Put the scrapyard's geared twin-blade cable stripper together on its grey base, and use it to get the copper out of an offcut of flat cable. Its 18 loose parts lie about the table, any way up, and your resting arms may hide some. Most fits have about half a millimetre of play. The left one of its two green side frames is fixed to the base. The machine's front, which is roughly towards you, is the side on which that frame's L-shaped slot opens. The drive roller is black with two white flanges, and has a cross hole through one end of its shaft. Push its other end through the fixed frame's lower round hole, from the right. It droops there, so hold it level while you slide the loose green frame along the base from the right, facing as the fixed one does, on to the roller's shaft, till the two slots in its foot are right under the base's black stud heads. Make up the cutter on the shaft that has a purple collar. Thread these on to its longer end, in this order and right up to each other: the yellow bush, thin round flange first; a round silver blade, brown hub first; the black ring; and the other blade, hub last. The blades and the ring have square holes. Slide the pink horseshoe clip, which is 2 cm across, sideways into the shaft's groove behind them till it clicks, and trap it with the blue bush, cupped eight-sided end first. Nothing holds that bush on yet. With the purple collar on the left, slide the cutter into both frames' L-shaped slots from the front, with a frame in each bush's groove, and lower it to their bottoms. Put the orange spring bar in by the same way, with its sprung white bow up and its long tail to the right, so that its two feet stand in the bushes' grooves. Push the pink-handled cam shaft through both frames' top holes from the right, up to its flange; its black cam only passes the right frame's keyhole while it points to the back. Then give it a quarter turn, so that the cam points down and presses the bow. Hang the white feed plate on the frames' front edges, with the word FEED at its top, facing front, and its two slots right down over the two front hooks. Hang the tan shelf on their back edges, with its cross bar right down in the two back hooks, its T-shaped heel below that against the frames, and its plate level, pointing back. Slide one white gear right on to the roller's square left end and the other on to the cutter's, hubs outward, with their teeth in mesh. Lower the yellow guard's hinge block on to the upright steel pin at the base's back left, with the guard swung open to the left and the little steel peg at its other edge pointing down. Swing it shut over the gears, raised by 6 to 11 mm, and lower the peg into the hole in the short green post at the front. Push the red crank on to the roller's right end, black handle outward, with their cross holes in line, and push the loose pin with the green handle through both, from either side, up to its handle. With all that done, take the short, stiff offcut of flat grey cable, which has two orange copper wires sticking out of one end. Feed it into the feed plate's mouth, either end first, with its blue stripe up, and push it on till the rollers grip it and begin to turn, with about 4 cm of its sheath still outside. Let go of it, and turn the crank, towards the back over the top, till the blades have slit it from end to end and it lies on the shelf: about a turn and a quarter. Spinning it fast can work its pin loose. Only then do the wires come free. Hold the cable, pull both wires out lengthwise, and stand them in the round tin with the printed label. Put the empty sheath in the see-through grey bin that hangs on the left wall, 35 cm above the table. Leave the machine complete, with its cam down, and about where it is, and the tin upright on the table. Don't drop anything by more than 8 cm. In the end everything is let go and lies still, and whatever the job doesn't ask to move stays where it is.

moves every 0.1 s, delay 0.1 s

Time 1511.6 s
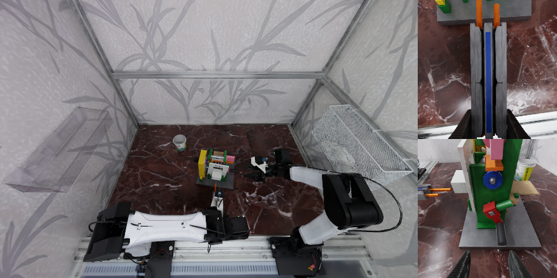C551 R550676335407534514515501599044 L511677285502589545598507483036

L494500494497500501490
L494500494497500501490
L494500494497500501490
L495500494497500502490
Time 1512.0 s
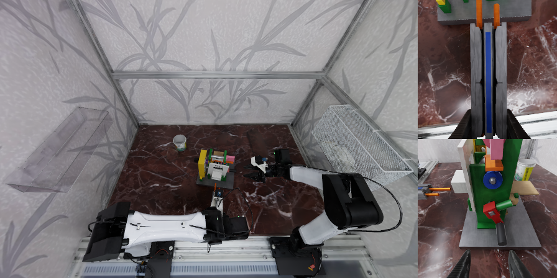C551 R550676335407534514515501599044 L510677285502589545598506483036

L495500494497500502490
L495501494497500502490
L496500494497500501490
L496500495
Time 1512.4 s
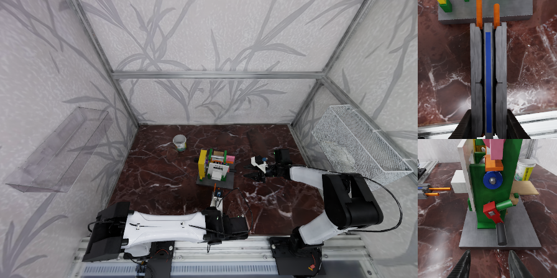C551 R550676335407534514515501599044 L510677284502590544598506483036

L496500495
L496500495
L496501495
L496501495
L497501496
L497501496
L497501496
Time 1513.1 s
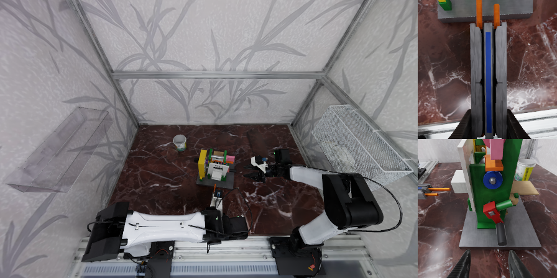C551 R550676335407534514515501599044 L509677284501590543598507483036

L497500497
L497500497
L497500497
L497500497
L497500497
L498500497
L499501498
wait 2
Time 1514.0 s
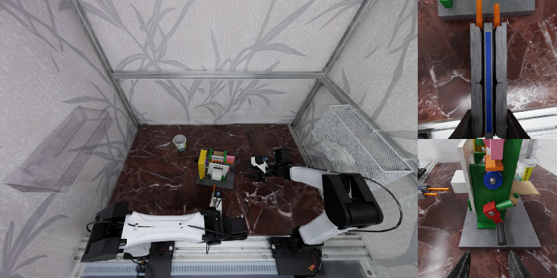C551 R550676335407534514515501599044 L509677283501591542598507483036

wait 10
R494486504507499497460
R488472507514497494460
R481450509524497491478
R475434510531496489500
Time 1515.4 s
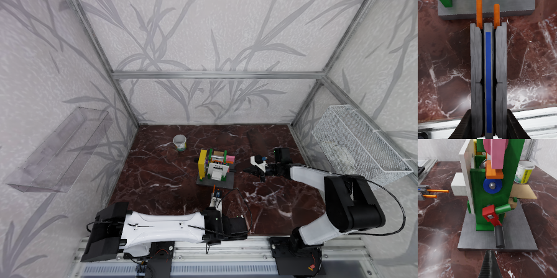C551 R546666336408536516512486598000 L509677283501591542598507483036

R475429504530497489500
R476432500528500489500
R469448501511505487500
R461461503496510485500
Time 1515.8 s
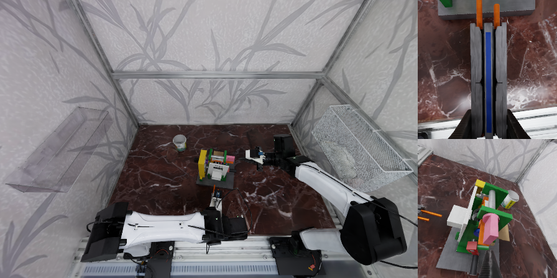C551 R535642336410538523505459591000 L509677283501591542598507483036

R457482508480516484500
R461502510470522483500
R464521507464527481500
R466526503464529479500
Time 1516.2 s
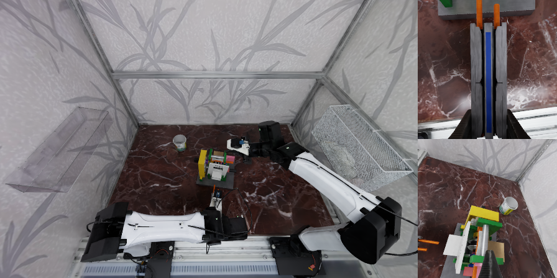C551 R520636337418553523511475596000 L509677283501591542598507483036

R468521496469530480500
R472516493474530481500
R484519494481526484500
R492522497486522487500
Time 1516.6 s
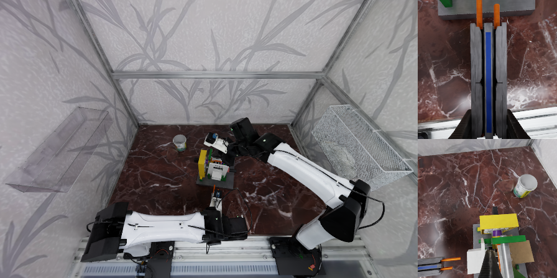C551 R506640333435573522530499595000 L509677283501591542598507483036

R502527501492516490500
R503526505496511494500
R502518506499507497500
R499512505500504498500
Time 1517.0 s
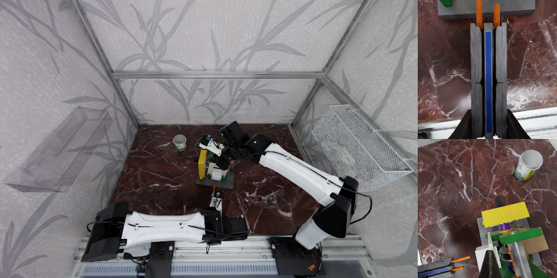C551 R508647332443579522540503592000 L509677283501591542598507483036

R496503506502503500500
R495501506503502500500
R495501506503502500500
R495501505503502500500
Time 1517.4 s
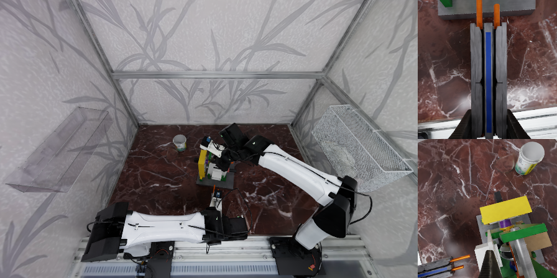C551 R508647332443579523541503591000 L509677283501591542598507483036

R495501505
R495501505
R495501505
R496501504
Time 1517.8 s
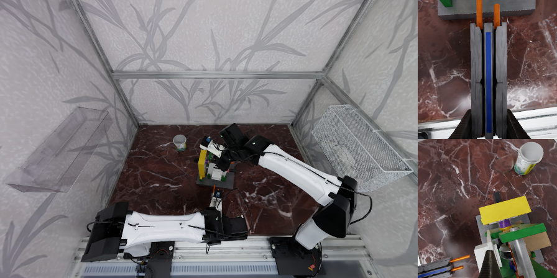C551 R508647333443579524541502591000 L509677283501591542598507483036

R496501504
R497502503
R497502503
R497502503
R497502503
R497503503
R497502503
R497502502
R497503503
R497503502
R497503503
R497503502
R497503502
R497503502
R497503502
R497503502
R497503502
R498503502
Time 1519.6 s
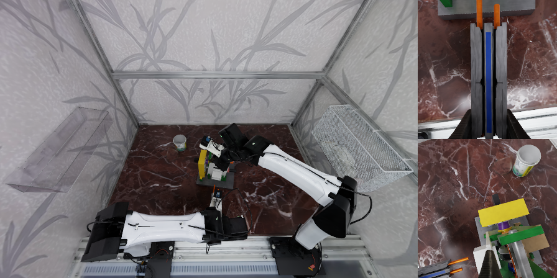C551 R507647333443578525542501591000 L509677283501591542598507483036

R499503502
R500503502
R500502501
hold
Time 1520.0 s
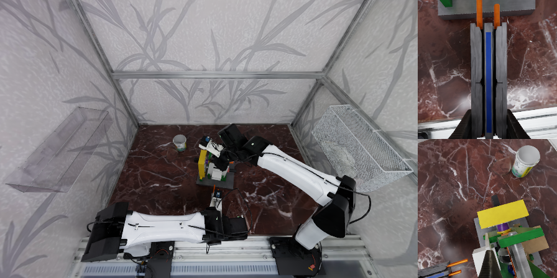C551 R507647333443578526542500591000 L509677283501591542598507483036

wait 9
R500503500
R500505500
R501507500499499500500
R501507500
R500506501
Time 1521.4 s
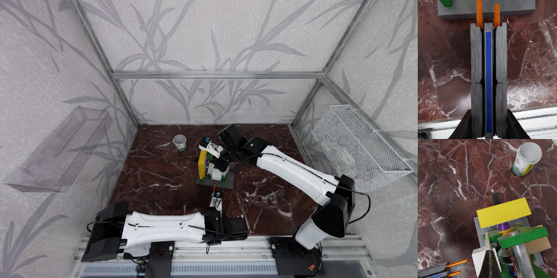C551 R507649333444579525542501591000 L509677283501591542598507483036

R499507500
R499507500
R499507500
R500507500
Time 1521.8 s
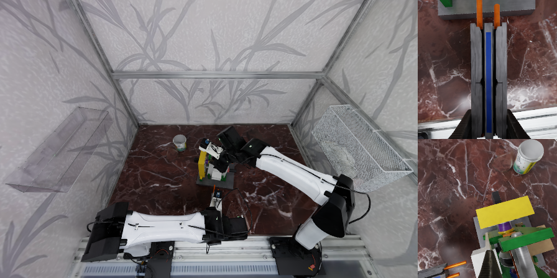C551 R507651334444579526542501591000 L509677283501591542598507483036

R501509498
R501506498
hold
R501502498
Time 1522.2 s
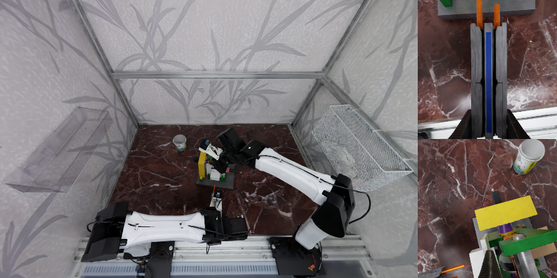C551 R506653334443578526542501591000 L509677283501591542598507483036

R502502498
R502502498
R502502498
R502502498
R502502498
R502502497
R502502498
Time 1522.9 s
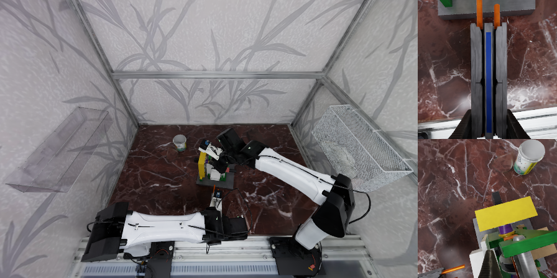C551 R506653334443578525542501591000 L509677283501591542598507483036

R503502498
R503502498
R503502498
R503502498
R503502498
R503491498 L498496499500499499490
R504480499 L497493498499499498490
R510472506503497501540 L495490497499499496490
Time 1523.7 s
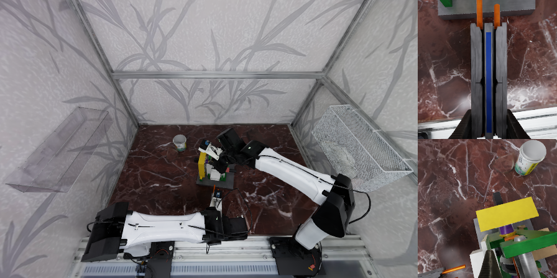C551 R507653333444579524541502591000 L509677283501591542598507483036

R514465516508494503540 L494487497499499495490
R528465530516489504529 L493484497499499494490
R538462538524485505505 L492486498498498495490
R548459544532483504500 L493491501498499497490
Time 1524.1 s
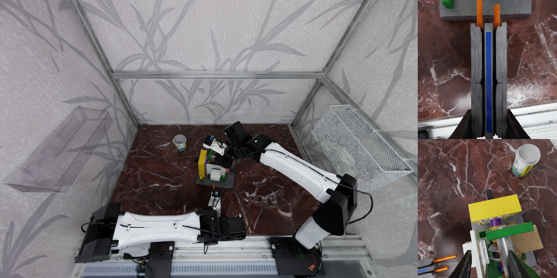C551 R515648340441577526535496594043 L508673283505591542599502484036

R550457541537480503500 L495495504
R542468532539476502500 L497497506
R535481526540473502500 L498497509
R524508517537471502500 L499497507
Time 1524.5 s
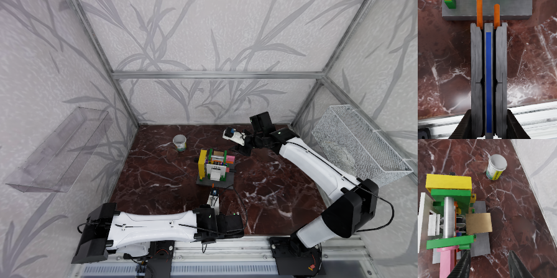C551 R534644353436567537521468593043 L507673284504591541599502485036

R516525512536470503500 L500496504
R509534501536470504500 L501496502
R508534494537470506500 L501496501
R509529486539472507500 L501496501
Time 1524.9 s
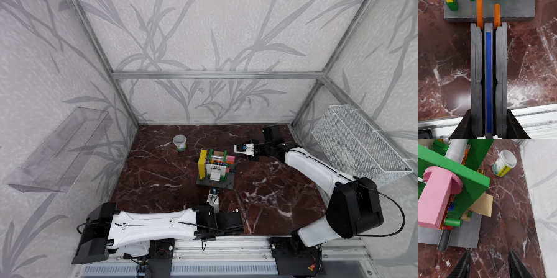C551 R543664351427560533498449586043 L507673284504591540599502485036

R510524481541473508500 L501496501
R509517475540476508500 L501496501
R508510473540478508500 L501496501
R505501477536482507500 L501496501
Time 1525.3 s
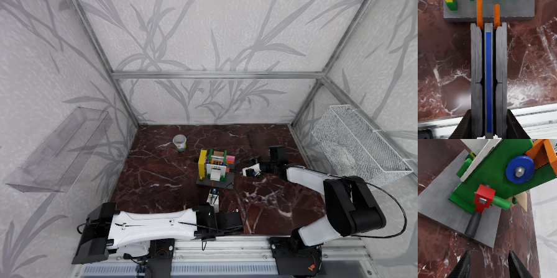C551 R549680340417548530484429569043 L507673284504591540599502484036

R503494481532484506500 L501497502
R499486493525489505500 L501498501
R497484500518492504500
R497484504512495503500
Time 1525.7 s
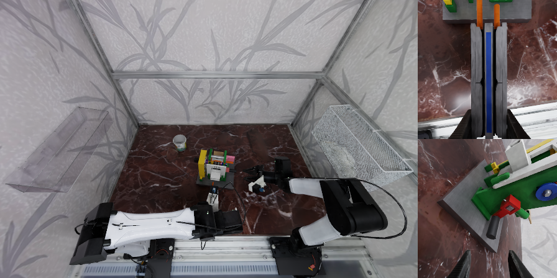C551 R550682334412537530480415549043 L507672285506591540599501484036

R498487504507497503500
R498490504505498502500
R498491503503499502500
R499492503503499502500
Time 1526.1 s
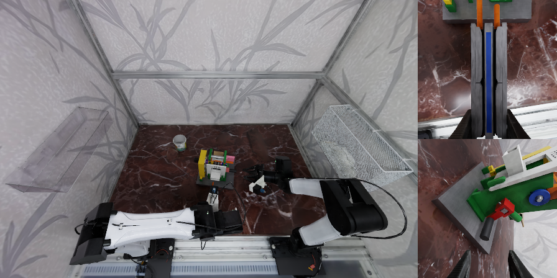C551 R550681334412536530480413546043 L507672285506591540599501484036

R499492503
R499493502
R499493502
R499494502
